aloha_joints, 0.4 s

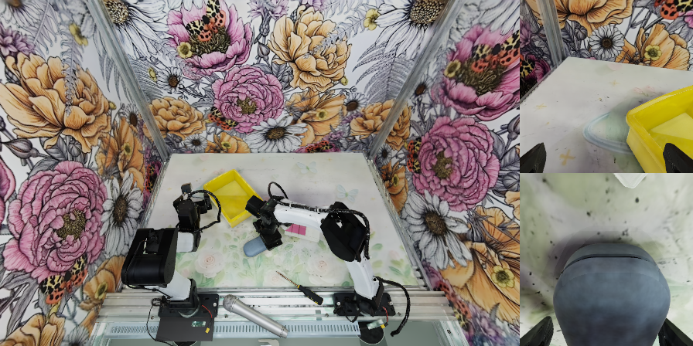R joints 53 123 90 -54 -7 114, 235 36 22, -6 11 -99, -88 -48 0, 83. L joints 1 89 20 54 -10 -4, 391 338 122, 95 18 -25, 19 -98 2, 93. Camera -138 61 902, 64 0 -77, -1 -100 0
[0.015, 1.551, 0.350, 0.940, -0.169, -0.062, 1.00, 0.924, 2.144, 1.563, -0.945, -0.123, 1.987, 0.89]

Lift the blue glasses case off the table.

[-0.005, 1.514, 0.349, 0.905, -0.182, -0.065, 1.00, 0.924, 2.150, 1.550, -0.937, -0.124, 1.987, 0.72]
